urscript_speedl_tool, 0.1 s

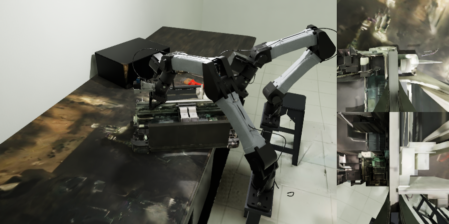R 266 647 1062, -41 91 -4, -10 0 100, 13. L -75 649 1033, -44 90 1, -7 -4 100, 12. Camera 736, 0 55 84, 100 0 0

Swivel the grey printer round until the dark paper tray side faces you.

speedl(in_tool([0.018, 0.042, 0.008, 0.09, -0.02, -0.19]), a=5) # right
rq_move(255) # right
speedl(in_tool([0.015, -0.032, 0.005, 0.11, -0.01, -0.21]), a=5) # left
rq_move(255) # left
